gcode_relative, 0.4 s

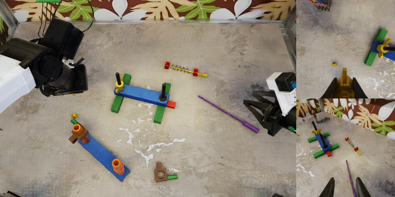R 278 -265 187, 69 60 -41, 65 -76 -1, 33. L 332 208 166, 35 5 -93, 14 -99 0, 25. Camera -6 -5 720, 48 1 -88, 1 -100 -1

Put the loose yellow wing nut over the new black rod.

T1 G91 G1 X0.0 Y0.0 Z0.0 A0.0 B0.0 C0.0 S34.1
T2 G91 G1 X0.5 Y-43.3 Z9.3 A-0.4 B-0.1 C-7.4 S0.0
